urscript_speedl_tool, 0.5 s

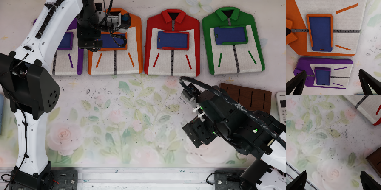R 145 746 167, -27 91 32, 76 0 65, 89. L -157 734 425, -1 100 5, 4 5 -100, 90. Camera 872, -1 95 30, 100 1 0

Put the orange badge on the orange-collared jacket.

halt
